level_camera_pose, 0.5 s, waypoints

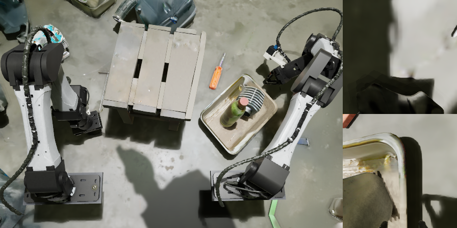R 421 949 421, -51 86 -6, 72 46 52, 28. L -270 1015 242, 5 100 3, 96 -6 28, 58. Camera 1036, 4 96 28, 100 -4 0
R605737355449586494572546552028 L433754311505600503596494528058

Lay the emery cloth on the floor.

L432754310504600502596495528055
